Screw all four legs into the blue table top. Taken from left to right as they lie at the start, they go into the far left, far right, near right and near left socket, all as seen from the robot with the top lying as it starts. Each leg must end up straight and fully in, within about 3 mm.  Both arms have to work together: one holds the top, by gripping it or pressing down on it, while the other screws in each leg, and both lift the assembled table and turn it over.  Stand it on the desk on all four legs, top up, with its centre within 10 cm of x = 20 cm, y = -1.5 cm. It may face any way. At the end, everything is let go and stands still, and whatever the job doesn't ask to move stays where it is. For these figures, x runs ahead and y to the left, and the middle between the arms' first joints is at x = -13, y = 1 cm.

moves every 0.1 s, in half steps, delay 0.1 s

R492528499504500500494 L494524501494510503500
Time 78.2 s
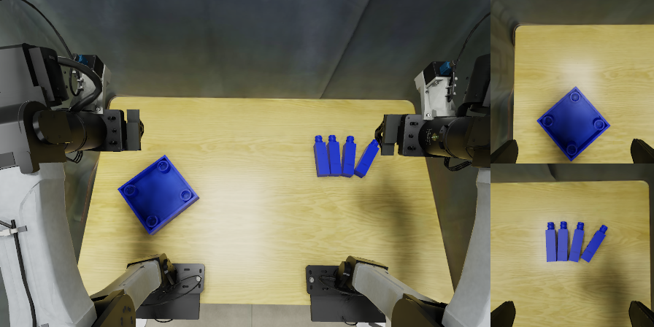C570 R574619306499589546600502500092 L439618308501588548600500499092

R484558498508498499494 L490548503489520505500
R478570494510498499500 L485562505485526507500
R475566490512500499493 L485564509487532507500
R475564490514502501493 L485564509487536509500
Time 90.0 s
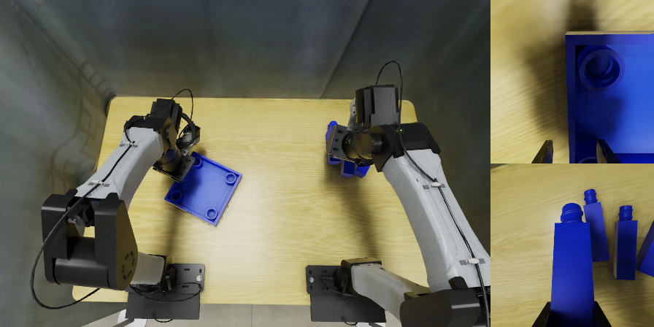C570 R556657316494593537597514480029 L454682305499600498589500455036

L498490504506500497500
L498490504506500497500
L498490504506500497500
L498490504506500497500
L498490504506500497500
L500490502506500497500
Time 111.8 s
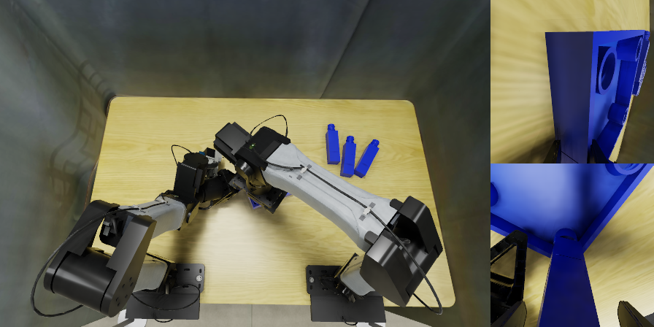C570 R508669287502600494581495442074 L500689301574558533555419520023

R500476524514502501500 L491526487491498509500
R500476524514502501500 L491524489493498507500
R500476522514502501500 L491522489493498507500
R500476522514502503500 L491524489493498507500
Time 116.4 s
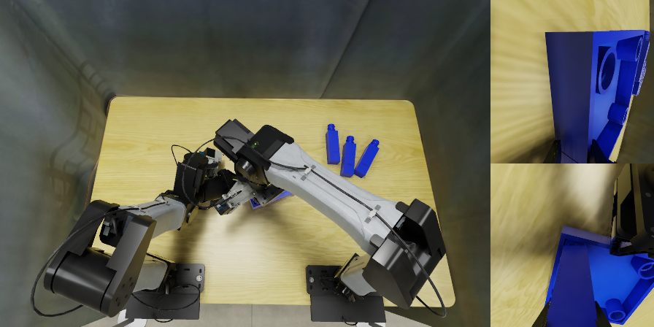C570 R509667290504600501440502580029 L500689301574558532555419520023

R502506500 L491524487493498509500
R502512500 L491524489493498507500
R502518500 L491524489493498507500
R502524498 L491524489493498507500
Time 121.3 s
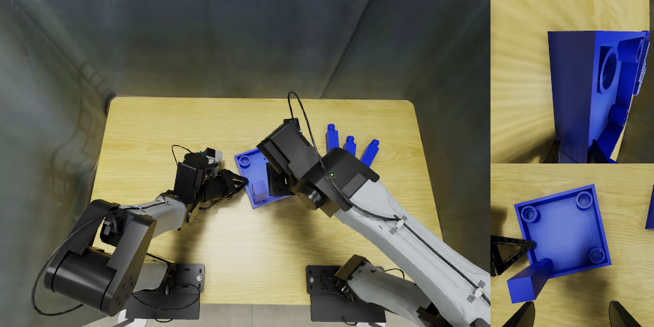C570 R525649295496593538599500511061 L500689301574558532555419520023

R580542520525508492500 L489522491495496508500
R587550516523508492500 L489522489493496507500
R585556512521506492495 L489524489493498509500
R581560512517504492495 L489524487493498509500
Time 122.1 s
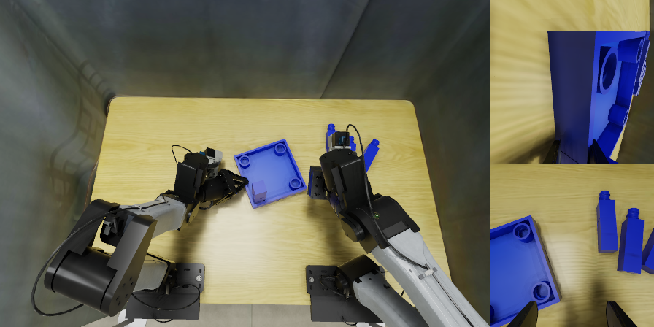C570 R549661302501578563600500498056 L500689301574558532555419520023

R552576501502496496500 L489522491495496508500
R537566495498494496500 L489522489493498507500
R527558495498492498500 L489524487493498509500
R522550498500492498500 L489524489493496509500
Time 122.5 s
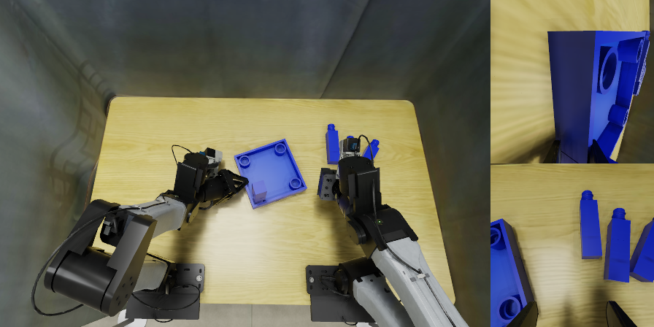C570 R557668304504574567600500495056 L500689301574558532555419520023

R524550496498494498500 L489522489493496507500
R519546494496492500500 L489522489493498507500
R515542493496492500500 L489524489493498509500
R509538493496492500500 L491522489493498509500
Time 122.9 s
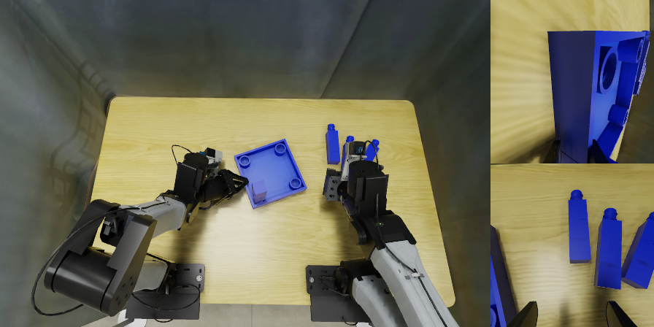C570 R561672305505572570600499494056 L500689301574558532555419520023

R507538493496494500500 L491522491495498508500
R509536493496494500500 L491522491495496508500
R509538491494496501500 L489524489493496509500
R509540491494496501500 L489526487493498509500
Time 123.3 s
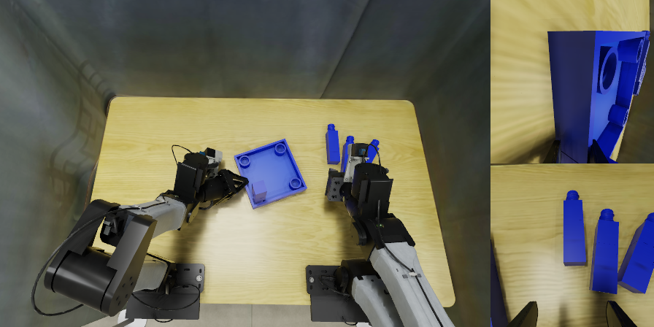C570 R563674306504570571600500494056 L500689301574558532555419520023

R505534490494494501500 L489524489493498509500
R501530490492494501500 L489524489493496509500
R497526490492494499500 L491522489493498507500
R497524492494496499500 L489522489493498507500
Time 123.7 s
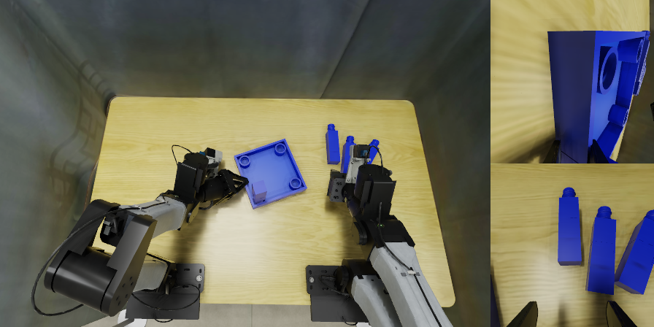C570 R565676306504570571600500495056 L500689301574558532555419520023

R497524492494496499500 L489522489493498509500
R497524492494496501500 L491522489493498509500
R497524490494496501500 L491522491495498508500
R497524490494496499500 L491522491495496508500
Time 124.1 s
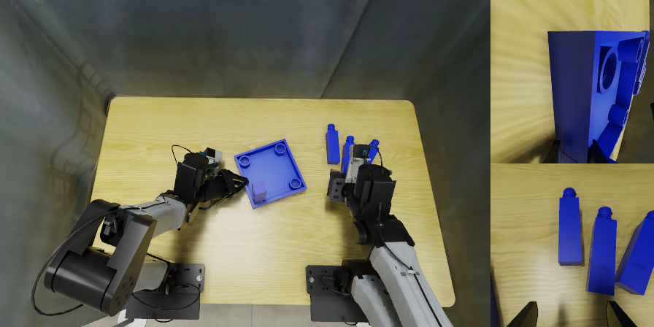C570 R565676306504570571600500495056 L500689301574558532555419520023

R497524490494496499500 L489522489493496509500
R497524490494496499500 L489526487493498509500
R499524490494496499500 L489522489493498507500
R499522492494496499500 L491522489493498509500
R497518494494498501500 L491522489493496509500
R499516494 L491522491495496508500
R498514496 L489522491493498507500
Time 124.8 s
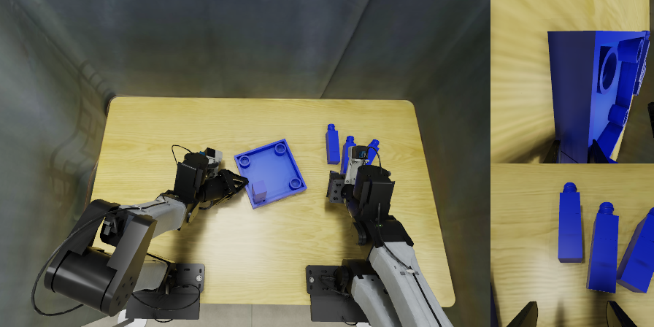C570 R565677305504571571600499496056 L500689301574558532555419520023

R498512496 L489524489493496509500
R498512496 L489524489493498509500
R498512496 L489524489493498509500
R498512496 L491522489495498508500
R498512496 L491522489495496508500
R498510496 L489524489493496509500
R498508496 L489526487491498509500
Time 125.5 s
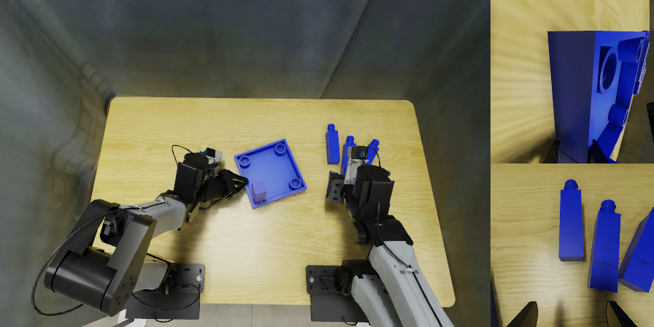C570 R564678305503571570600500496056 L500689301574558532555419520023

R500506498 L489524489493498509500
R500504498 L491522489493496507500
R500504498 L491522489493498507500
R500504498 L489524489493498509500
R500504498 L489522489493498509500
R500504498 L489522489493496507500
R500504498 L491522489495498508500
R500504498 L489524489493498509500
R500504498 L489524489493496509500
L489522489493496507500
L489524489493498509500
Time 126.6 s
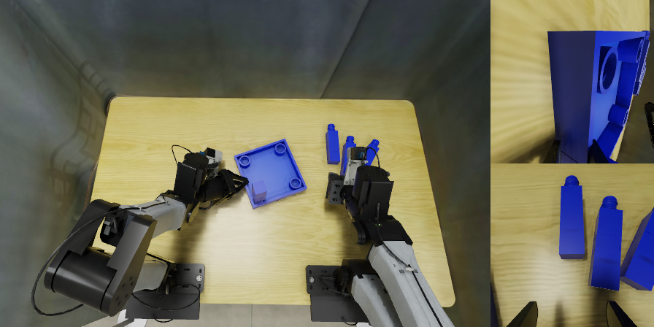C570 R564679305503572569600500496056 L500689301574558532555419520023

L489522489493498509500
L491522489495498508500
R502518500502500498500 L491522491495498508500
R502538500 L489524489493498509500
R503556494500500498500 L489524487493496509500
R503560492498500496500 L491522489493498507500
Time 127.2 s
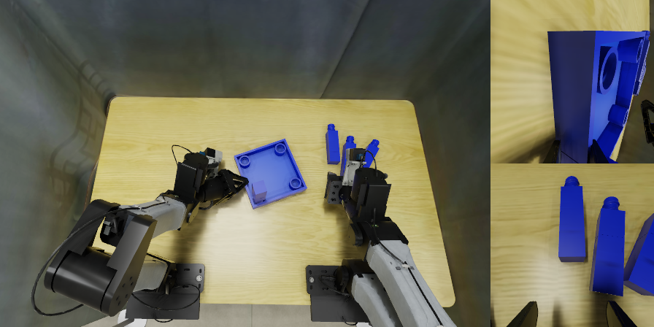C570 R564682306502570572600500496056 L500689301574558532555419520023

R504548504 L489524489493498507500
R503538514498500496500 L489522489493498509500
R503520526 L491522489493498509500
R503510530 L491522491495498508500
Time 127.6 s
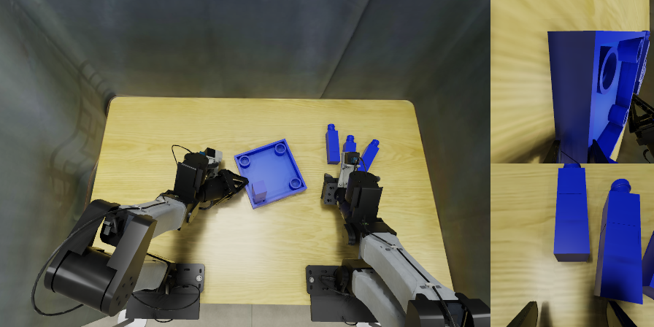C570 R564690307502569572600500497056 L500689301574558532555419520023

R504498539 L491522491495496508500
R505486553 L489522489493498509500
R505486555 L489526487491498509500
R505484555 L491522489495498508500
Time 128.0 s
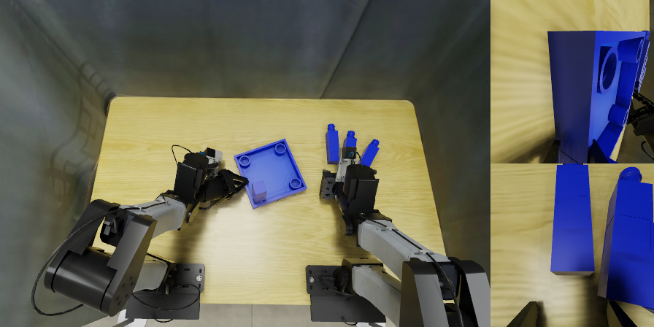C570 R564692312502570571600500497056 L500689301574558532555419520023

R507484555 L491522489493498507500
R507482557 L489524489493498509500
R507482557 L489524489493496509500
R504482559 L491522489493498507500
